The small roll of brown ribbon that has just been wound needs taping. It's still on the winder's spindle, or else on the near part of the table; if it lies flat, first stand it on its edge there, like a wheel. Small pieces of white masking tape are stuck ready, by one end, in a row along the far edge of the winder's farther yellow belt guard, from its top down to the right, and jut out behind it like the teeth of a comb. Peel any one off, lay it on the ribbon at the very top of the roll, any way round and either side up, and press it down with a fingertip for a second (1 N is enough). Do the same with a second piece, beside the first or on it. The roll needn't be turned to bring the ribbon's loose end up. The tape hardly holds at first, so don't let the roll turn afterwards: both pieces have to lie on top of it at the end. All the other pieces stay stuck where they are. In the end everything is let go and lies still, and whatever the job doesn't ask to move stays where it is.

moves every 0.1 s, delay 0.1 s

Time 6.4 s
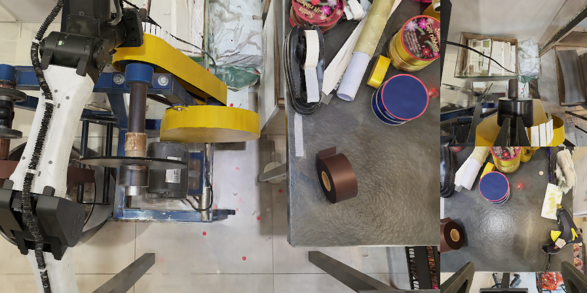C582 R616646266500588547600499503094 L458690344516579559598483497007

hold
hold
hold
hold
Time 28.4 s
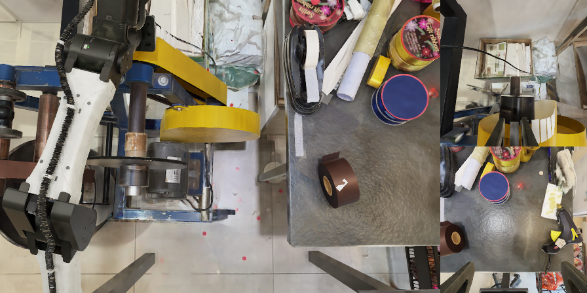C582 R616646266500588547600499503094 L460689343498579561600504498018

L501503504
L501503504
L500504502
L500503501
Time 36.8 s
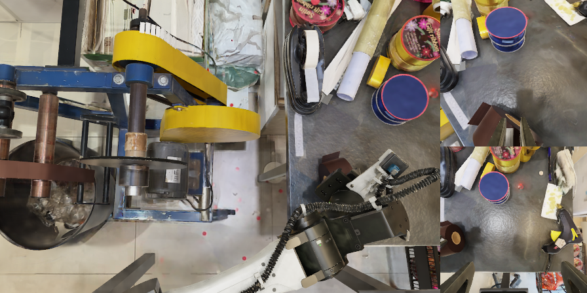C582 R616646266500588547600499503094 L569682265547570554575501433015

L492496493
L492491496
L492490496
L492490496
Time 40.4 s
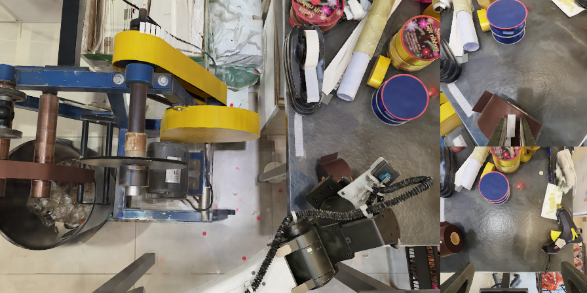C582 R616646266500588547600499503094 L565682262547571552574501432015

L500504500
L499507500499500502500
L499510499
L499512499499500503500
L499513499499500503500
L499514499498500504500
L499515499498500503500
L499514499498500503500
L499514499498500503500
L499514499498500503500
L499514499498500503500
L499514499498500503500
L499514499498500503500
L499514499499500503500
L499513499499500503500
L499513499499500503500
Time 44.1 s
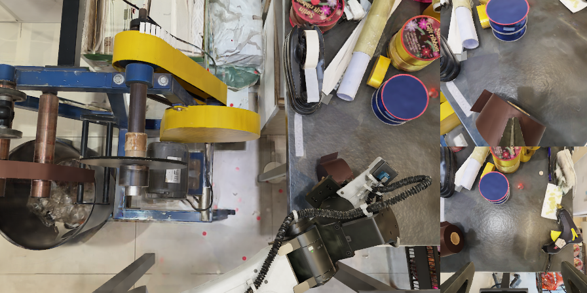C582 R616646266500588547600499503094 L565684262545572552574502433000

L499503499
L499503499
L499502500
L499502500
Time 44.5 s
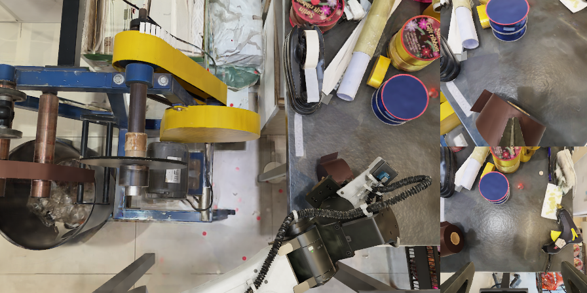C582 R616646266500588547600499503094 L565684262545572552574502433000

hold
L500502499
L501496500500500499500
L502491501501500498500
L504481503502500496500
L506472504502500494500
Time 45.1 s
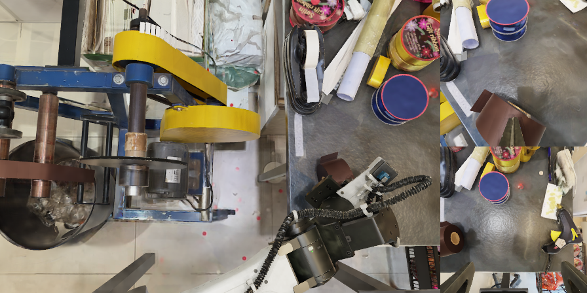C582 R616646266500588547600499503094 L565684262545572552574502433000

L508460505504500491500
L510448506505500487500
L513437507506500484500
L515427509508500481500
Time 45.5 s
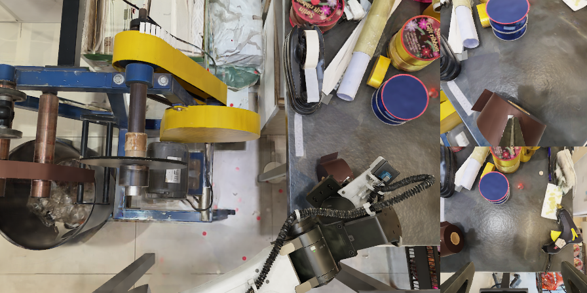C582 R616646266500588547600499503094 L565683262544573552574503433000

L510423504508500481514
L502426498506500484513
L492427489506500485532
L484421482506500485522
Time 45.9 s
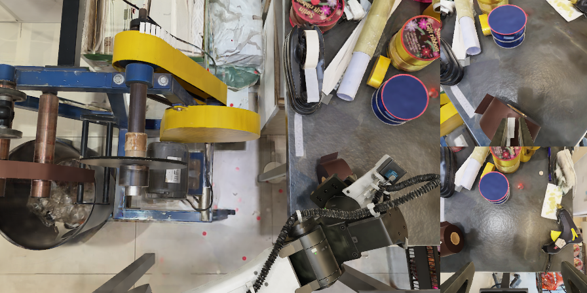C582 R616646266500588547600499503094 L566679263546572552574502433017

L480416478507499483530
L480413476507499481519
L485418481507499481517
L489427487507499481508
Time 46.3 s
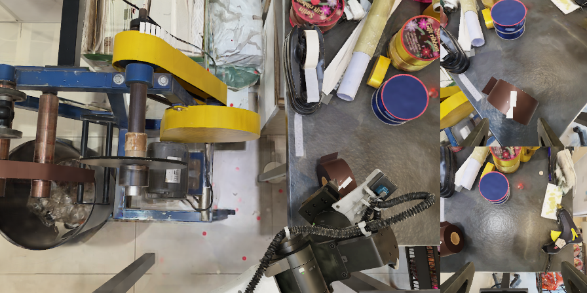C582 R616646266500588547600499503094 L559674256545573552573503432054

L495435495507498482500
L499440499506498483500
L503438501506498482500
L503437501506499481500
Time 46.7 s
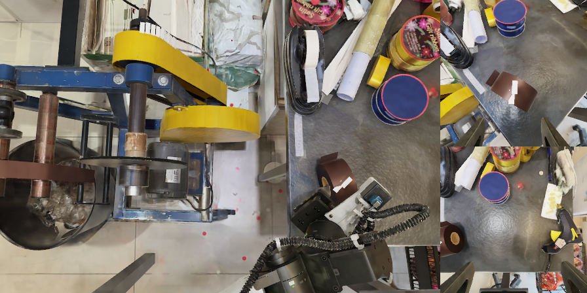C582 R616646266500588547600499503094 L556672253545573552574504432059

L503437500506499482500
L503437500507499482500
L503439500506499482500
L504444501506499483500
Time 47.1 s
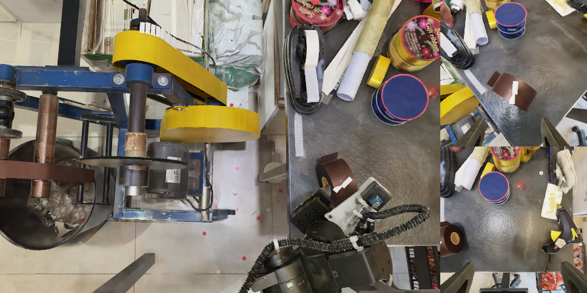C582 R616646266500588547600499503094 L556669253546571553574502433059

L505457501505500486500
L505474502503500491500
L505491501501500496500
L504500501
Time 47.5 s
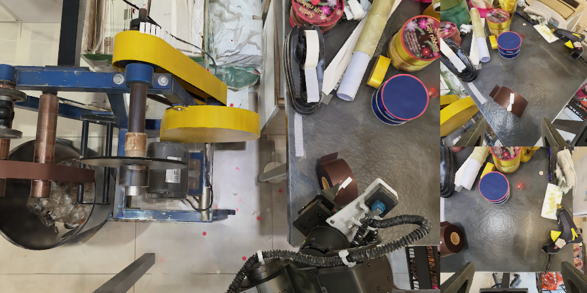C582 R616646266500588547600499503094 L557656254554562557574496433059

L503502500
L502503500
L502506500
L501507500
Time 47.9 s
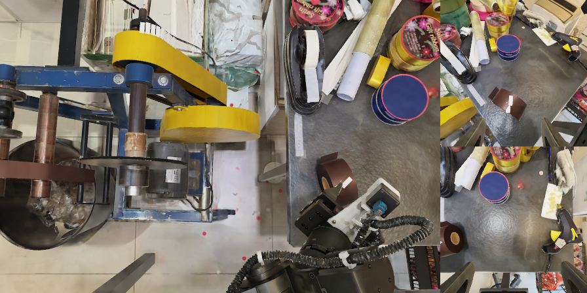C582 R616646266500588547600499503094 L557655254555561557574495433059

L501507500
L501507500
L501507500
L501506500
L501506500
L501506500
L501506500
L500504500
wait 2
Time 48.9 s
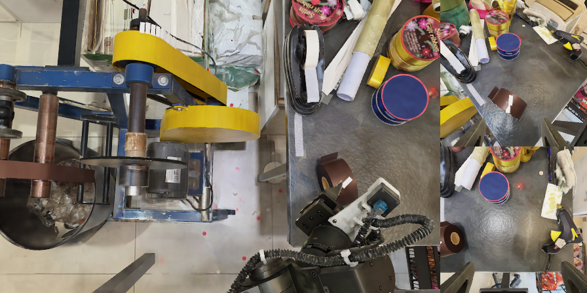C582 R616646266500588547600499503094 L558656254555561557574495433059

hold
hold
hold
hold
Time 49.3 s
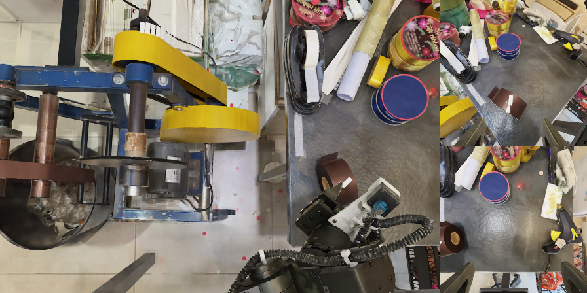C582 R616646266500588547600499503094 L558656254555561557574495433059

hold
hold
hold
hold
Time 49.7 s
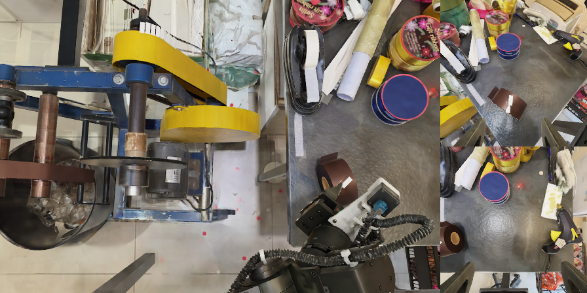C582 R616646266500588547600499503094 L558656254555561557574495433059

done
